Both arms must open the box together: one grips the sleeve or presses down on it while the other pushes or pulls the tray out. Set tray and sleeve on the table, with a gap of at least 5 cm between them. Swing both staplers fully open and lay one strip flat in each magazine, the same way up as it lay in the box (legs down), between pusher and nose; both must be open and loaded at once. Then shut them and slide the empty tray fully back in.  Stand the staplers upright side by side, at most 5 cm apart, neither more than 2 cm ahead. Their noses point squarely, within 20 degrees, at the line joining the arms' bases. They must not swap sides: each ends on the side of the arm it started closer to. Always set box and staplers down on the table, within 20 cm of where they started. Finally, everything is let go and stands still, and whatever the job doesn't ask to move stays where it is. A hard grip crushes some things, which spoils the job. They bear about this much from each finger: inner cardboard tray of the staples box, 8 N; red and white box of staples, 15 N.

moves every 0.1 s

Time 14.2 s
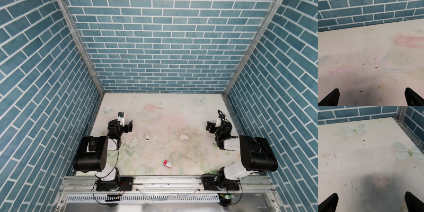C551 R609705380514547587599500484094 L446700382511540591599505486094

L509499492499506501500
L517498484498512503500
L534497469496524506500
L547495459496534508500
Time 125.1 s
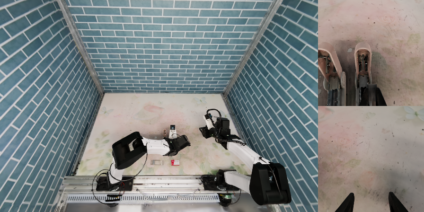C551 R583698366475568569594500535049 L532711352513570570599489493011

L494508496499501503500
L495507496499501502500
L493507496499501502500
L492506496
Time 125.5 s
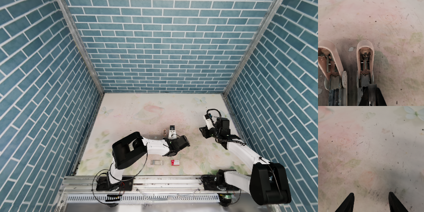C551 R583698366475568569594500535049 L531711352513570570599489493011

L492504497
L493501498
L492501497
L491501497498501502500
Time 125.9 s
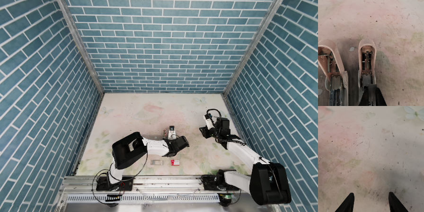C551 R583698366475568569594500535049 L530712352513570571599489493011

L491501497498501502500
L491501497498501502500
L492502496498501502500
L492502496497501502500
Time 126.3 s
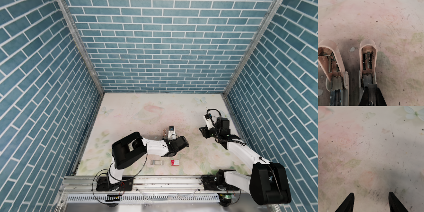C551 R583698366475568569594500535049 L530712352513569571599489493011

L492501496497501503500
L493501496497501502500
L497501496
L501499497
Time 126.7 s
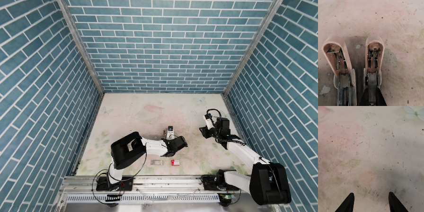C551 R583698366475568569594500535049 L527713352511571569599492493011

L504496499
L504496500
L504496500
L504496501
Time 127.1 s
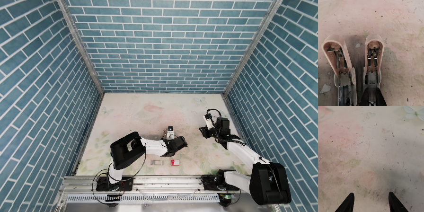C551 R583698366475568569594500535049 L527713351511572568599492492011

L504497501
L503497501
L503497501
L503497501
L503498501
L503498501
L503498501
L502498501
L502499501
L502499501
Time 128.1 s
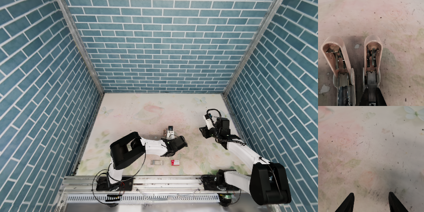C551 R583698366475568569594500535049 L528713351512572569599491492011

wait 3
L502500499
L502501499
L502501498
L501501497
L501501495
L500501494
L500501493
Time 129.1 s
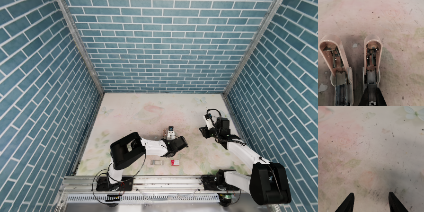C551 R583698366475568569594500535049 L529713350513572569599490492011

L498501494
L497501496
L496501497
L495501498
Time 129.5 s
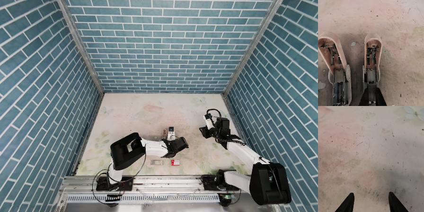C551 R583698366475568569594500535049 L529713350514572569599489491011

L495501498
L495501498
L495501498
L495501499
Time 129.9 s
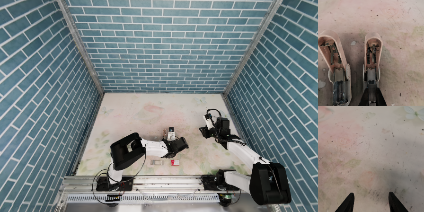C551 R583698366475568569594500535049 L529713349513572568599489492011

L495501499
L495501500
L496502500
L497502500
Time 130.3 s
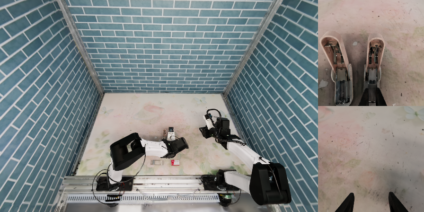C551 R583698366475568569594500535049 L529712349513571569599490493011

L498502500
L499502500
L499502500
L499502500
L499502500
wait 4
L500501500500500500514
L500501499500500500506
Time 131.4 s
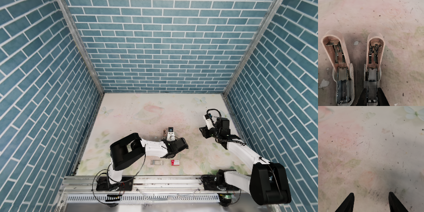C551 R583698366475568569594500535049 L528713349512571569599490493018

L500501500
hold
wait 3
L501496500
L501491500
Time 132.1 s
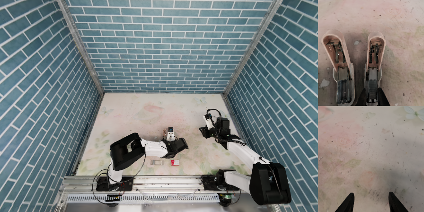C551 R583698366475568569594500535049 L528713349512572569599491493017

L501483500
L502474501
L491477485493500501500
L478485468485500503500
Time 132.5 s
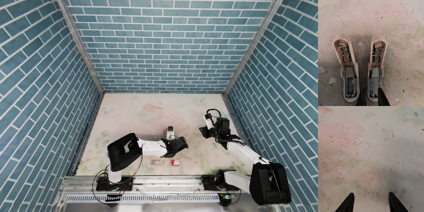C551 R583698366475568569594500535049 L526709348510573567600493493017

L466497452477500506506
L459509443471501508506
L452518437468500510500
L450520435467500511500
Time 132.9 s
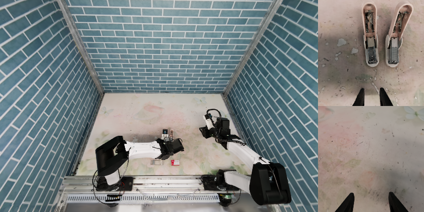C551 R583698366475568569594500535049 L515708334505587550600497495022

L453517437475500508500
L457514440483500505500
L466510451490500502500
L474507463493499501500
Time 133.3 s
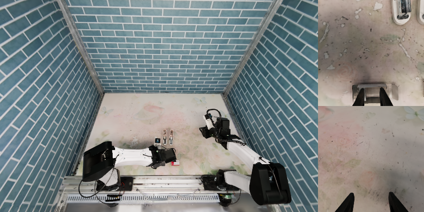C551 R583698366475568569594500535049 L503711318502593537600501493022

L486505479495497500500
L492504488495497501500
L495503492496498501500
L495503493496499502500
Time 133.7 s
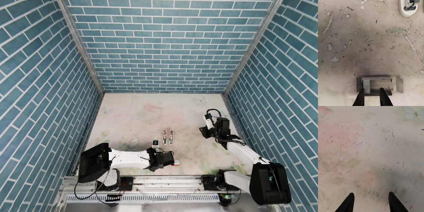C551 R583698366475568569594500535049 L501712316502593537600499495022

L495503493496500502500
L495503493496500502500
L496503494496500502500
L497502495497500501500
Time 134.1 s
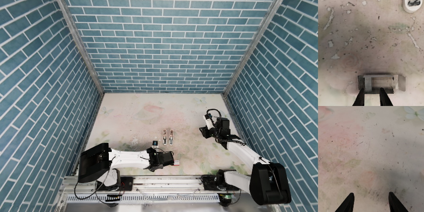C551 R583698366475568569594500535049 L500712315501594535600500495022

L498501497
hold
hold
hold
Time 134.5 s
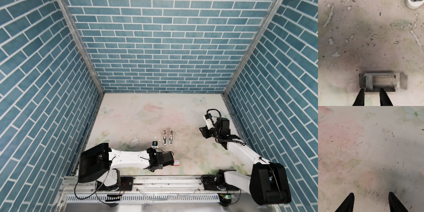C551 R583698366475568569594500535049 L500712314501594533600501495022

hold
L499502502501501500500
L498504504501502500500
L498503504
L502500505
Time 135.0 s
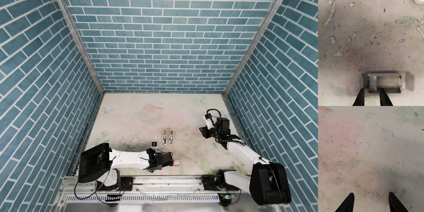C551 R583698366475568569594500535049 L498714314499595533600502495022

L504501505
L504504505
L503505504
L503507504
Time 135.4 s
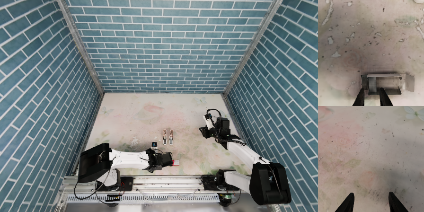C551 R583698366475568569594500535049 L498715314501594533600501494022

L503508504
L503508504
L503508504
L503507504
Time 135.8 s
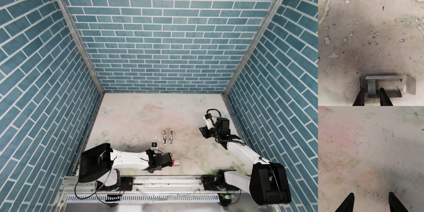C551 R583698366475568569594500535049 L499716314502594533600500494022

L502506504
L502504504
L501504504
L501504504
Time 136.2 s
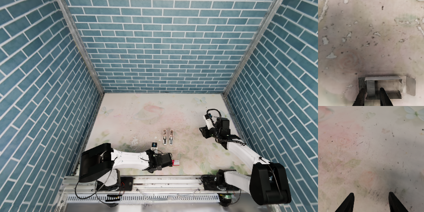C551 R583698366475568569594500535049 L499717314502594533600500494022

L501504504
L501503503
L501501502
hold
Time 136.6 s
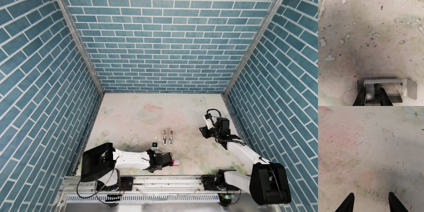C551 R583698366475568569594500535049 L499718314502594533600501493022

hold
hold
L500500501500500500495
L500499501500500500495
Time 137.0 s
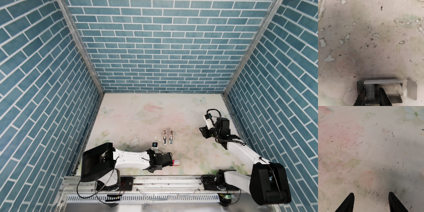C551 R583698366475568569594500535049 L499718315502594533600501493019

L500499501500500500495
L500499500500500500495
L500499500500500500495
L500499500500500500495
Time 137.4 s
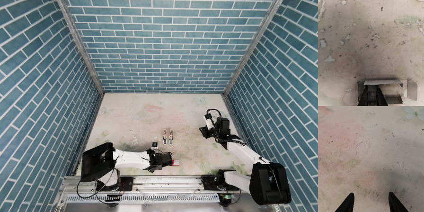C551 R583698366475568569594500535049 L499718315502594533600501493012

L500499500500500500495
L500500500500500500495
L500499500500500500495
L500499500500500500495
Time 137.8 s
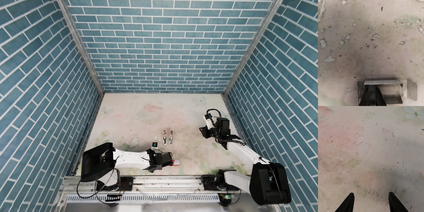C551 R583698366475568569594500535049 L499718315502594533600501493010

L500499500500500500495
L500497500500500500508
L500495500
L500488500
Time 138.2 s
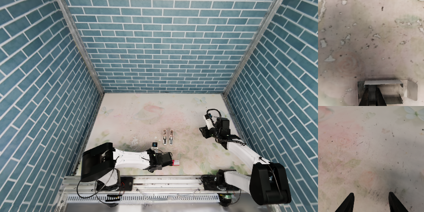C551 R583698366475568569594500535049 L499718315501594533600501493010

L501481500
L511471512508499497500
L520466524515498494500
L525470535520497493500
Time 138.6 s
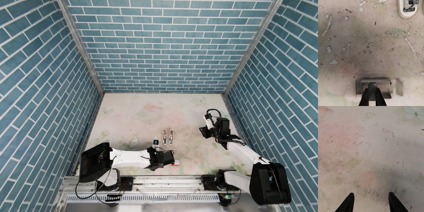C551 R583698366475568569594500535049 L502711318503592539600500494010

L526477540522496494500
L522484536519497495500
L525488539520497494500
L527488542521497493500
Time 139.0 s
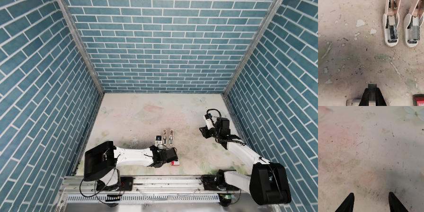C551 R583698366475568569594500535049 L507708327504584554600498496010

L527488539520498493500
L529488541517498493500
L528488540515499493500
L527488540513499493500
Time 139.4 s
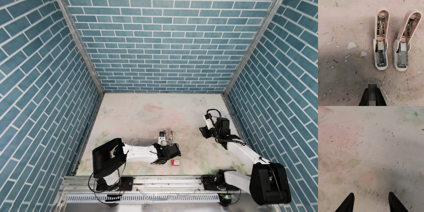C551 R583698366475568569594500535049 L513708338505577564600495498011

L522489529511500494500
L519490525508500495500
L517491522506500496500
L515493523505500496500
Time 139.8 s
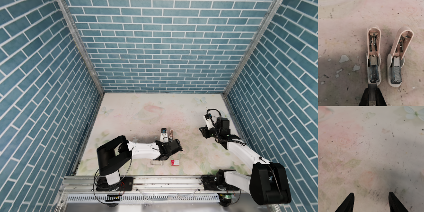C551 R583698366475568569594500535049 L516708344506574567600494498009

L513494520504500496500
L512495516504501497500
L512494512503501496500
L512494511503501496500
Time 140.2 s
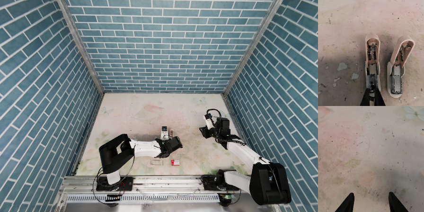C551 R583698366475568569594500535049 L517708348506573568600494498008

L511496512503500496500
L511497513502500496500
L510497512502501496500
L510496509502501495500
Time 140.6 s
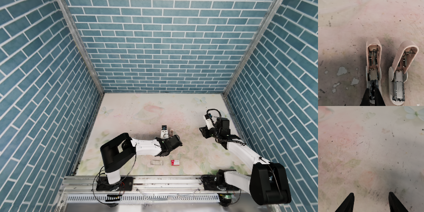C551 R583698366475568569594500535049 L516709350505573569600495499008

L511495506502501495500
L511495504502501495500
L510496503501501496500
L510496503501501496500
